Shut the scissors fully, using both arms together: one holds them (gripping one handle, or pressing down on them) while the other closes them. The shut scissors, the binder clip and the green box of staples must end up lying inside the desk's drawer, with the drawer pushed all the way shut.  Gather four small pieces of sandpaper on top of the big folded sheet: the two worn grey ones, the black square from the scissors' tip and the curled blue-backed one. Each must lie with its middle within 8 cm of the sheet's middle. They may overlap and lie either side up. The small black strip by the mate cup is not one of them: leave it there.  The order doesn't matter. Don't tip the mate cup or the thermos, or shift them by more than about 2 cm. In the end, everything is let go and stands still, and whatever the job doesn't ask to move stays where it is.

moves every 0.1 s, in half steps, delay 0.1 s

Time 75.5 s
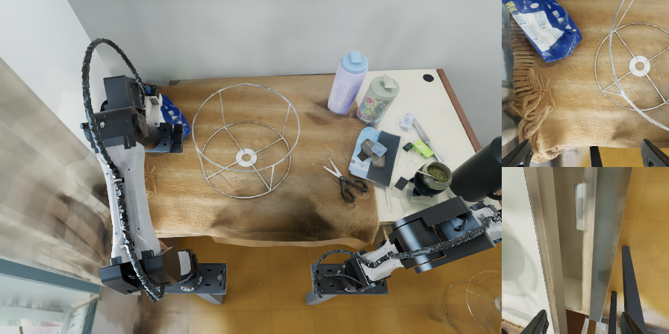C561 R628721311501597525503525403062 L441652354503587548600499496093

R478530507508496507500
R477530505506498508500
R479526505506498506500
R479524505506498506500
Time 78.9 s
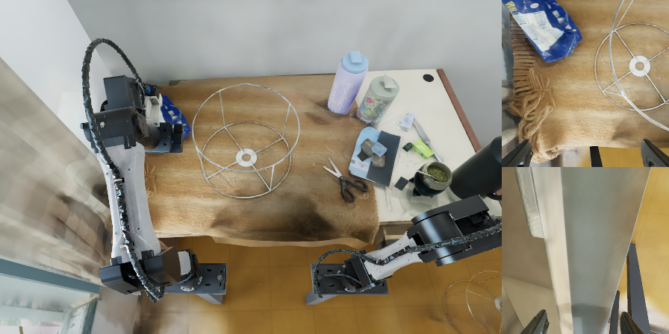C561 R624740311496596528503528404062 L441652354503587548600499496093

R512536508
R508524494
R503520480
R499518453
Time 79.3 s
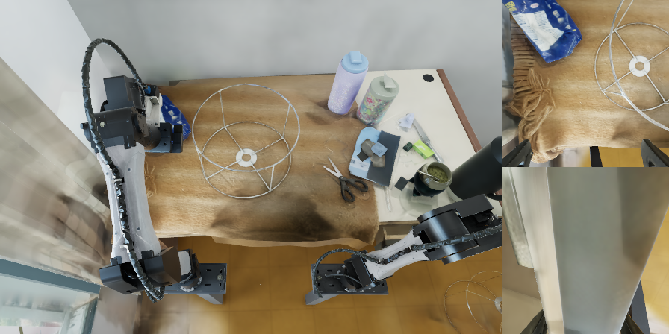C561 R626743312499596529504529404062 L441652354503587548600499496093

R497518434
R497516416
R496518401493496502500
R495518405491496501500
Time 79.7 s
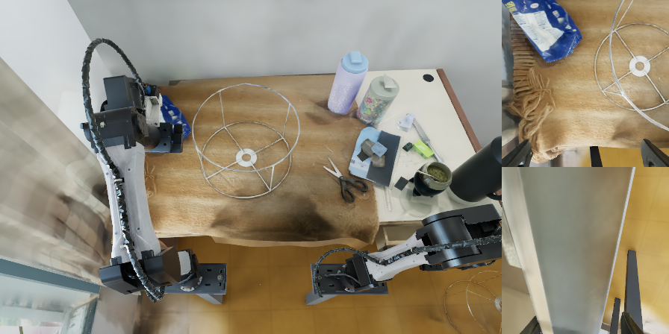C561 R627743304499595533503533406062 L441652354503587548600499496093

R495518403491494501500
R495518403491492501500
R496518408490492503500
R496516406490492505500
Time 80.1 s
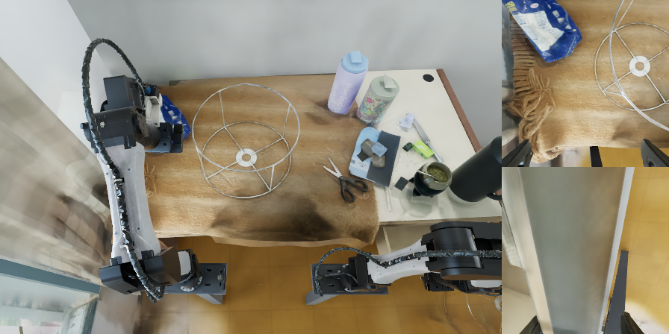C561 R627743292501594533502533406062 L441652354503587548600499496093

R498516402490492505500
R496516406488492504500
R498516406488492504500
R498516415488492504500
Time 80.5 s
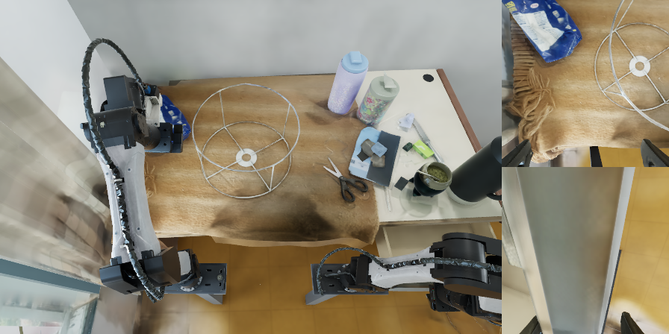C561 R628743278501594534502534406062 L441652354503587548600499496093

R498516421488492504500
R497516429488494504500
R497516442488494504500
R497516448490494505500
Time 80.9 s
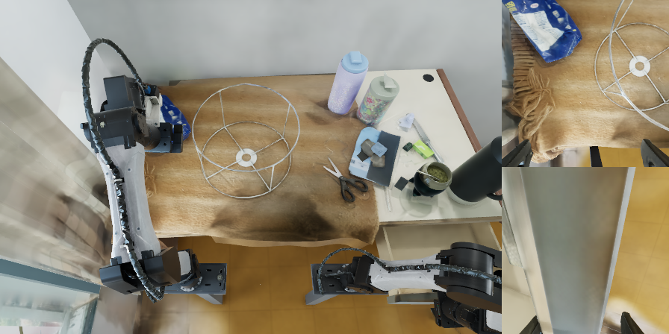C561 R628743269501594534503534406062 L441652354503587548600499496093

R497516454490494505500
R498516457490496505500
R497516459490496505500
R497516459490496505500
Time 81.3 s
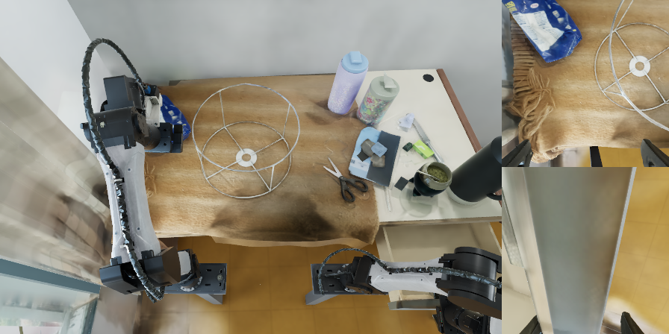C561 R628743265501594533504533406062 L441652354503587548600499496093

R498516457490496505500
R497516459490496505500
R497516465490496505500
R497516472490498505500
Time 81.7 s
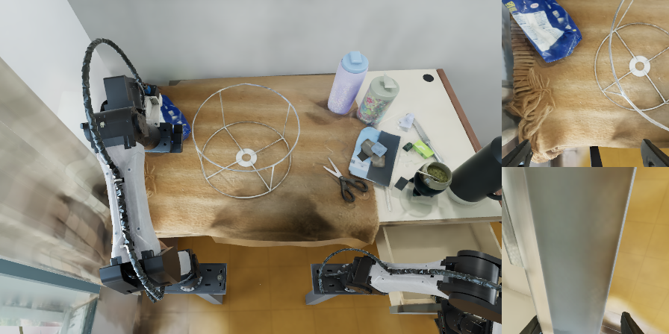C561 R629743263500594533504533406062 L441652354503587548600499496093

R497518478492498506500
R497518478492498506500
R497516478492498504500
R498514480491498501500
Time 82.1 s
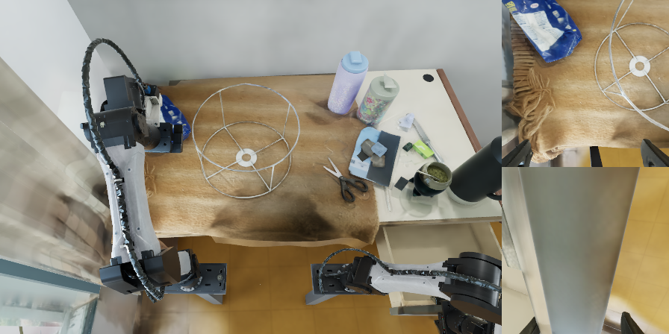C561 R628744262499594533504533406062 L441652354503587548600499496093

R500510483491498501500
R498510487493498502500
R501508492
R502504494
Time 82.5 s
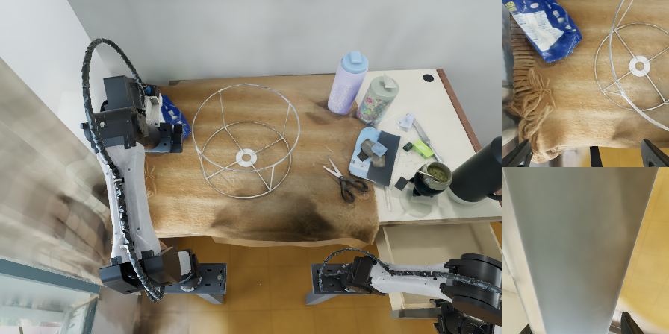C561 R628745260497595530504530405062 L441652354503587548600499496093

R503500497
R504498499
R504498501
R504498501
